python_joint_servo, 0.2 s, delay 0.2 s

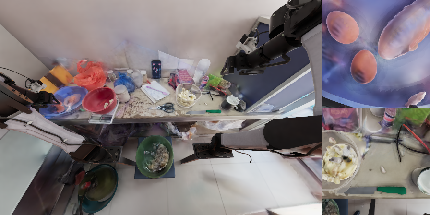R joints -14 76 100 -83 -6 -11, 279 -354 313, 51 0 -86, -1 -100 -1, 92. L joints 55 111 93 -57 12 35, 271 641 107, 31 8 -95, 30 -95 1, 61. Camera -85 -1 555, 58 -4 -82, -4 -100 2
right.servo_j([-0.239, 1.333, 1.743, -1.454, -0.111, -0.194])
right.gripper.move(0.092)
left.servo_j([0.964, 1.933, 1.618, -0.987, 0.218, 0.619])
left.gripper.move(0.061)

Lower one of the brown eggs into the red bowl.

left.servo_j([0.989, 1.986, 1.660, -0.975, 0.226, 0.667])
left.gripper.move(0.062)
